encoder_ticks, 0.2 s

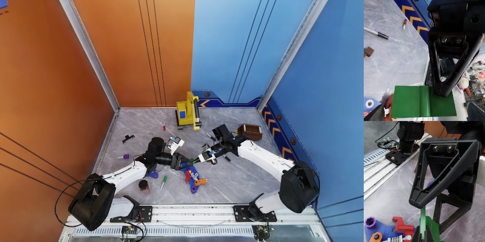R joints 32 85 61 -37 -61 -81, 195 -14 191, -25 86 -44, 84 42 34, 5. L joints -30 75 32 17 60 -31, 198 22 176, -4 -97 -23, -59 -16 79, 90. Camera -128 55 874, 65 0 -76, 0 -100 0
2406,3020,2739,1625,1359,1131,5,1706,2903,2416,2240,2729,1691,90

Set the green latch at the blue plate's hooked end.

2406,3020,2739,1625,1359,1131,0,1701,2908,2405,2274,2715,1666,91
